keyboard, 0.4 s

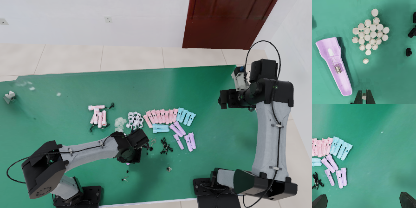R 300 585 375, -4 89 45, 100 2 5, 92. L -110 860 221, 7 100 4, 99 -7 -12, 6. Camera 900, 0 85 52, 100 0 0

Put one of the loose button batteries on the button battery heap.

L> d18 w30 i1 e16 j2 x4
